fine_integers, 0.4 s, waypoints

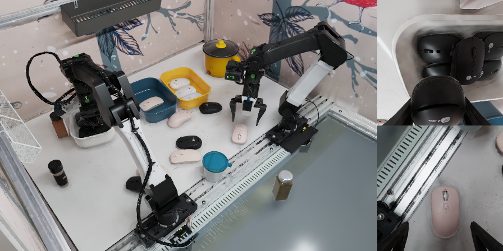R 95 -153 78, -26 40 -88, 83 55 0, 86. L 460 281 109, 9 -7 -99, 92 -37 11, 60. Camera -421 578 859, 55 -48 -68, -66 -75 -1
9539,-15252,7800,-12711,-23677,-3195,8569,45980,28148,10912,25134,16973,587,5992

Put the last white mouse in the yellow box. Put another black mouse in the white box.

9533,-15259,7790,-12715,-23685,-3186,8606,46454,28566,10435,25041,17377,859,4496
